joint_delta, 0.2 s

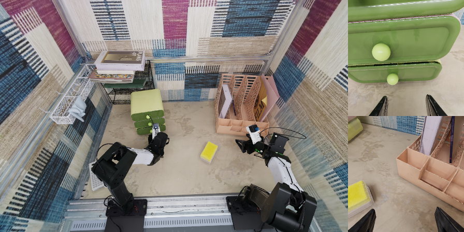R joints -29 60 30 -12 -46 -33, 298 -334 147, 79 38 -48, 42 -91 -1, 80. L joints -34 98 36 31 -40 -17, 388 167 85, 90 15 -42, 14 -99 -6, 49. Camera -128 55 880, 64 0 -77, -3 -100 -2

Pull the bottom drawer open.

R500500500500500500501 L530512461558528488501
